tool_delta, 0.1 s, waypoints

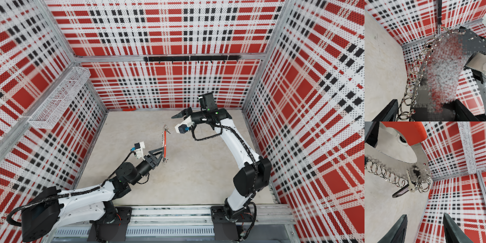R -40 558 464, -91 40 14, -29 -83 48, 49. L -107 651 354, 70 -6 71, 18 -95 -26, 71. Camera 894, -1 77 64, 100 2 0

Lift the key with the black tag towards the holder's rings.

R504500445500501499501 L507501502502500504469
